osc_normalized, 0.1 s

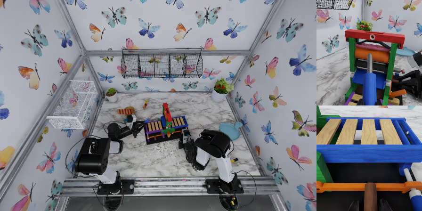R 313 -101 21, 94 19 -27, 20 -98 0, 23. L 311 150 181, 45 -89 2, -89 -45 6, 12. Camera -117 68 881, 63 0 -78, -1 -100 0

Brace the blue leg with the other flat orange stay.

[-0.068, -0.016, -0.002, -0.075, 0.061, 0.011, 0.50, 0.000, 0.000, 0.000, 0.000, 0.000, 0.000, 1.00]
